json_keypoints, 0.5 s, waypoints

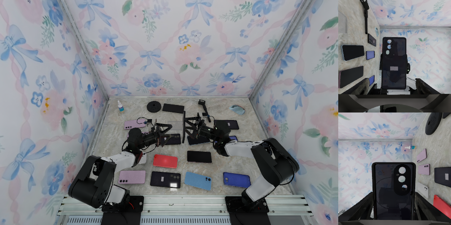R 344 -10 213, 41 91 1, 0 1 -100, 76. L 298 75 212, 42 -91 -1, 0 0 100, 91. Camera -117 75 885, 63 0 -78, 0 -100 0
{"right": {"points": [294.9, -119.7, 212.1, 343.8, -10.5, 261.1, 343.8, -9.7, 165.0]}, "left": {"points": [247.4, 184.0, 212.5, 297.8, 74.7, 267.6, 297.4, 75.2, 156.1]}}

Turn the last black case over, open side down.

{"right": {"points": [294.3, -119.4, 212.0, 344.1, -10.4, 240.2, 343.9, -10.1, 184.8]}, "left": {"points": [250.2, 145.0, 214.8, 302.9, 36.8, 270.2, 302.7, 37.4, 158.0]}}
